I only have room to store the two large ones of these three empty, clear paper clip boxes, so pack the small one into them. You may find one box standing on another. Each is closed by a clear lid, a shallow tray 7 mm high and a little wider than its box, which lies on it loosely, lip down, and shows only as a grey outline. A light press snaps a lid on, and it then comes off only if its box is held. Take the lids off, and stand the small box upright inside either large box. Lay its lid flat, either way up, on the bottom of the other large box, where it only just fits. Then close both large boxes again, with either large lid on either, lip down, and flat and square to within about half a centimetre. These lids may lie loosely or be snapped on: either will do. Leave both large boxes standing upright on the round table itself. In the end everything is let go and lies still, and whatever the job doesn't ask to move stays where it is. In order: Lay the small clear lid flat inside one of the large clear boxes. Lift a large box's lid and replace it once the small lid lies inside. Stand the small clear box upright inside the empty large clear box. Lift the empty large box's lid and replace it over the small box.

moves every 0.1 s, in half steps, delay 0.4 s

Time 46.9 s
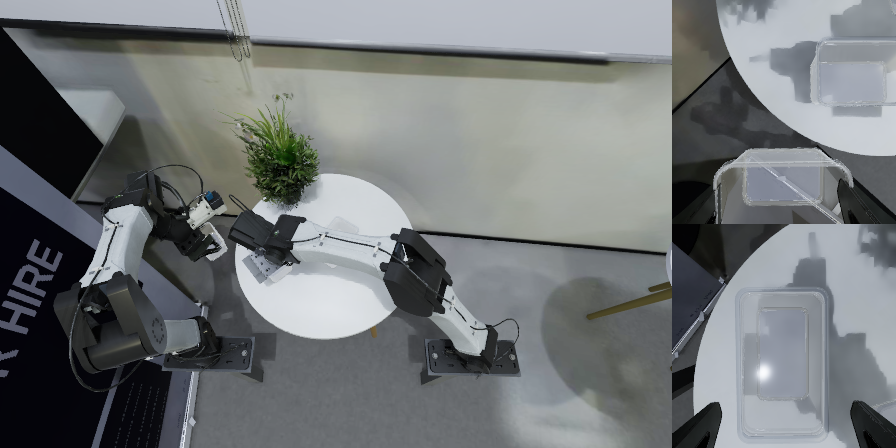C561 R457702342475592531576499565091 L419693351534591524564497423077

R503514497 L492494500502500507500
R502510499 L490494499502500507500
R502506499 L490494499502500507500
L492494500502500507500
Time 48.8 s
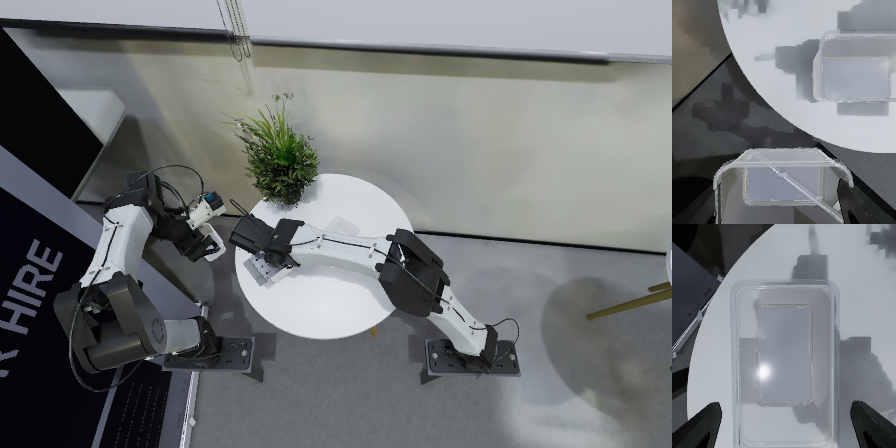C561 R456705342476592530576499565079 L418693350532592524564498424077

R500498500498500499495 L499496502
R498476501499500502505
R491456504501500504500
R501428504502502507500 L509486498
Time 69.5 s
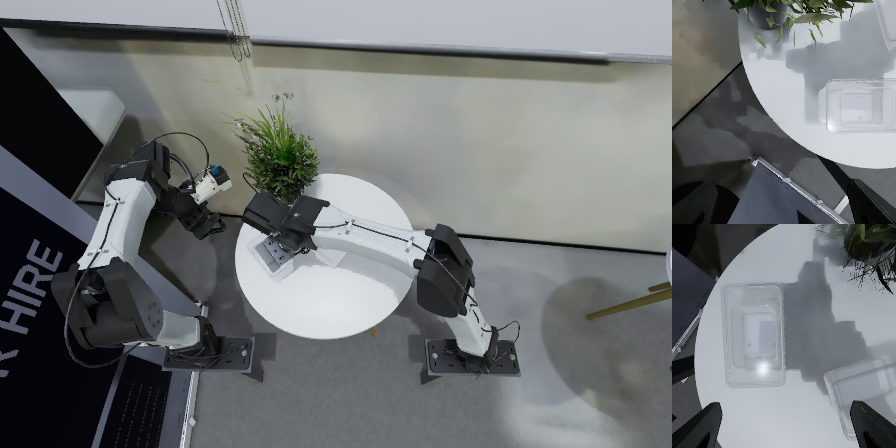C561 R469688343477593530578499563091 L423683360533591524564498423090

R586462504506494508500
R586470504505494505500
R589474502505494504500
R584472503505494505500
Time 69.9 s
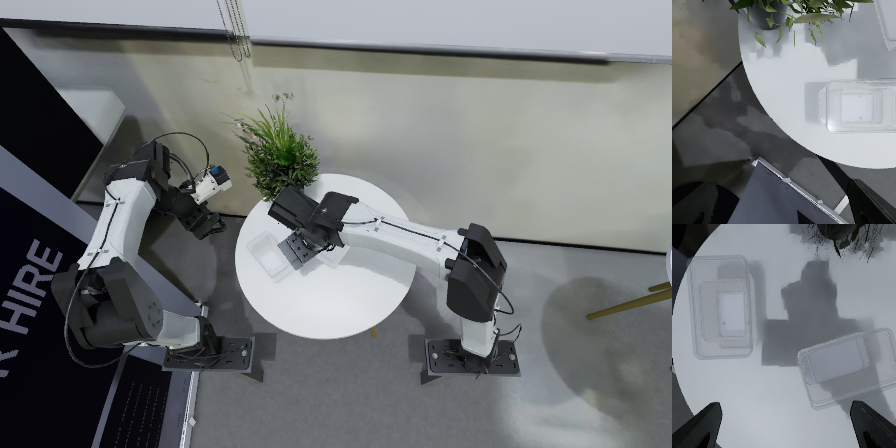C561 R484685344477593530578499562091 L423683360533591524564498423090

R555472503505492505500
R545472502505492505500
R544478500505492505500
R550480500505494505500
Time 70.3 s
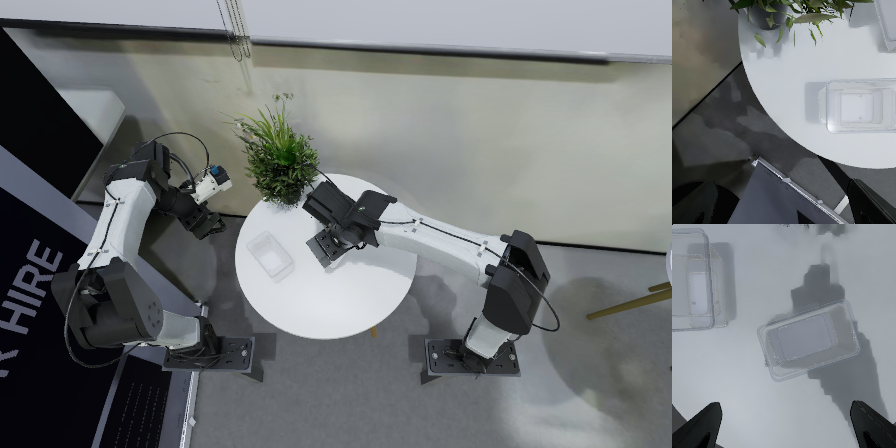C561 R499685344478593530579499562091 L423683360533591524564498423090

R543474502507494506500
R533474501505494505500
R527478501505494505500
R519480499505494505500
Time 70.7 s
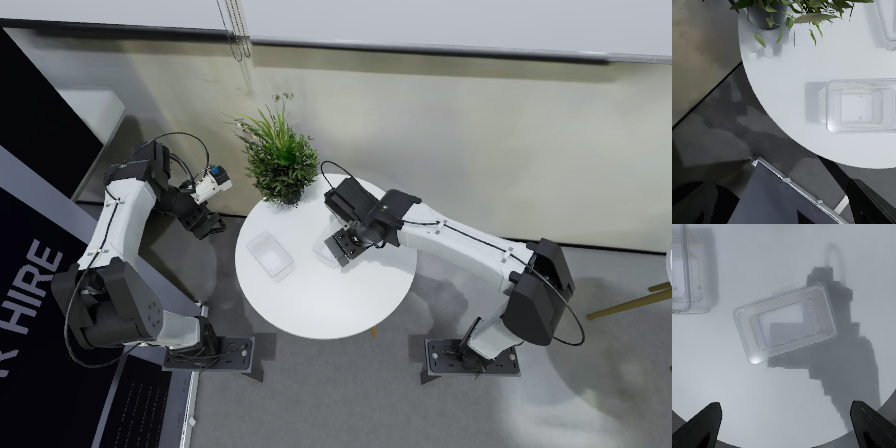C561 R507684345478593530578499562091 L423683360533591524564498423090

R516484496503494503500
R513486497503494503500
R516490496501494502500
R518490497501494502500
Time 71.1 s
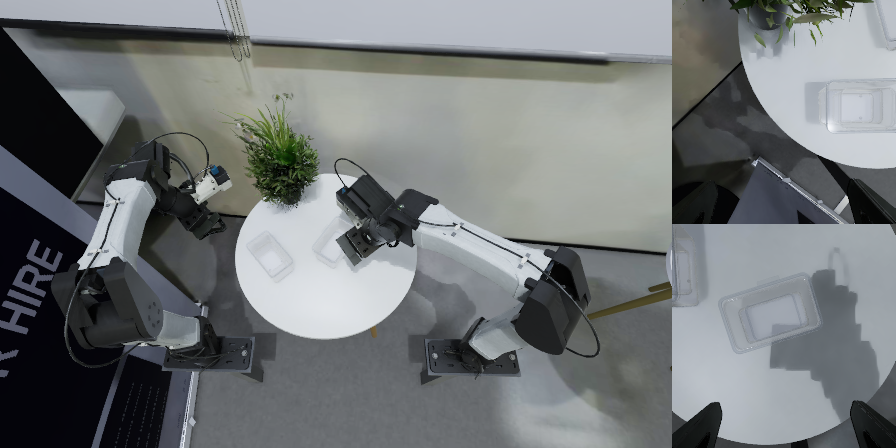C561 R511684345477593530578499563091 L423683360533591524564498423090

R516486496503494503500
R509484496503494503500
R507480498505496504500
R504480499505496504500
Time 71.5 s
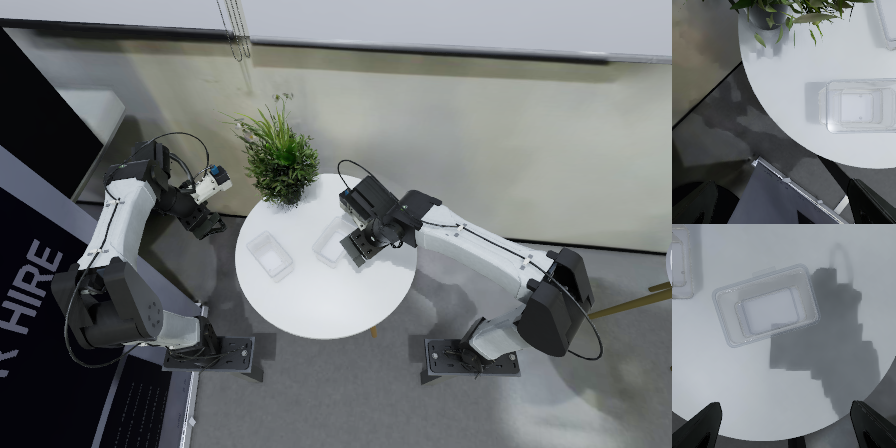C561 R513685344478593528577499564091 L423683360533591524564498423090

R504480499505496504500
R504480499505498505500
R504480499505498505500
R504480499505498505500
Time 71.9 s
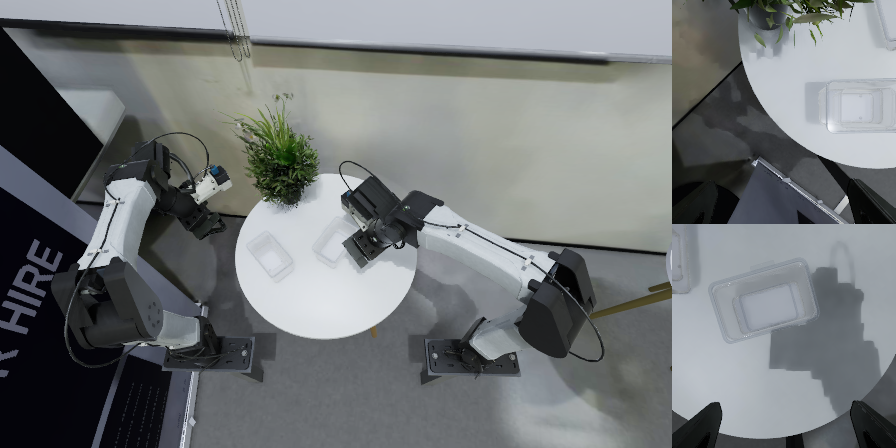C561 R514686344478594528576499564091 L423683360533591524564498423090

R504480501505498505500
R504480501505498505500
R504478501505498505500
R504478501505498505500
R504478501505498505500
R502478501505498505500
R502478501505498505500
R502482501
R502486501
R502486501
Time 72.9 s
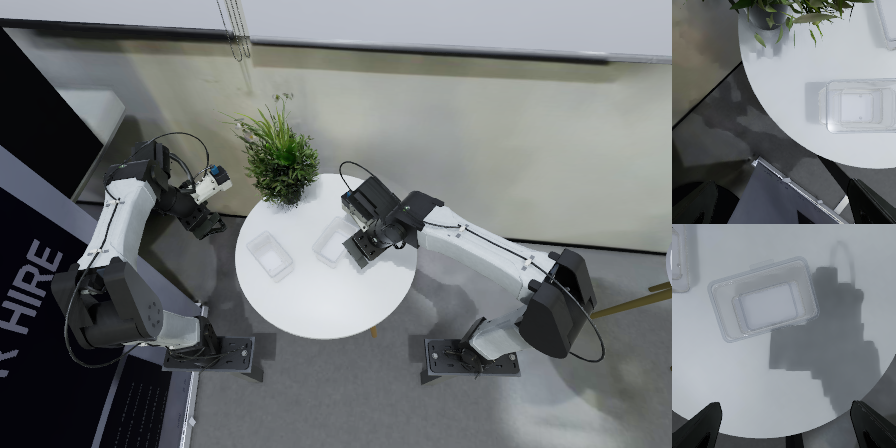C561 R514686344478593528577499564091 L423683360533591524564498423090

R502486501
R502486501
R502488501
R500494500
hold
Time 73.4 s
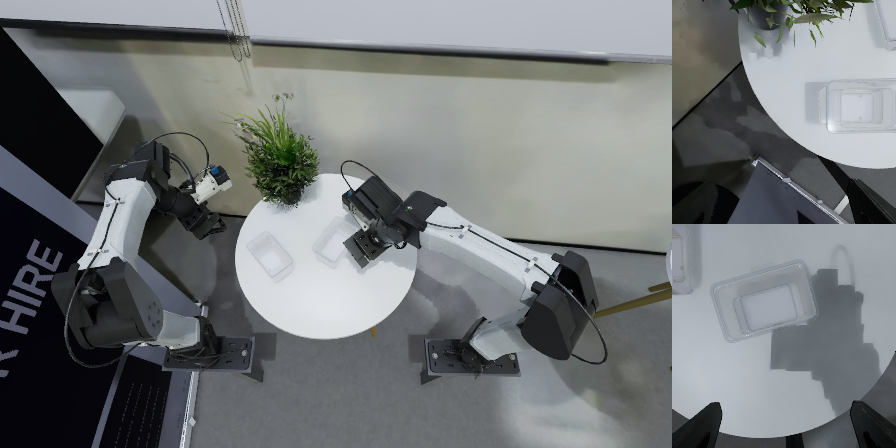C561 R514685344477593528576499565091 L423683360533591524564498423090

hold
hold
hold
hold
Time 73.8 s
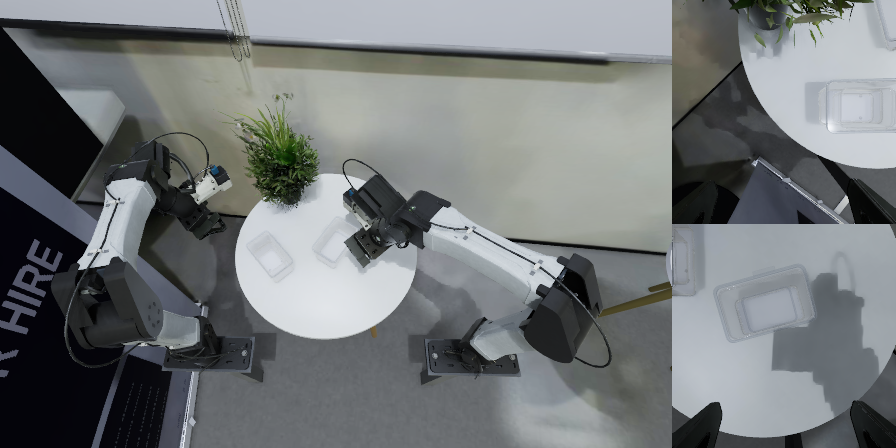C561 R514683344476592529576499565091 L423683360533591524564498423090

done
